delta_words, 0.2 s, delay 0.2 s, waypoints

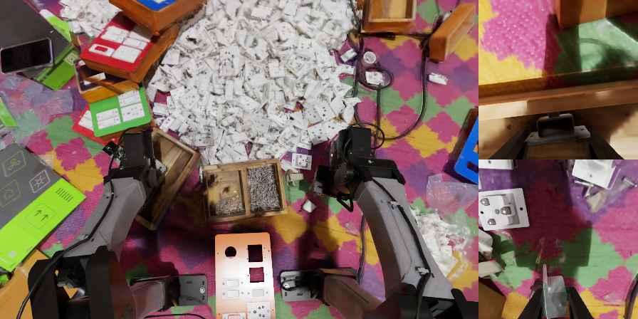R 232 701 109, 3 100 7, 98 -1 -22, 26. L -269 744 152, -31 92 24, 62 1 79, 56. Camera 769, 0 97 25, 100 0 0

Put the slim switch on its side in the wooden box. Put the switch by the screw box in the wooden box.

R left 8 up 7 near 1 tipaway 0 close 26 L tipaway 0 open 13
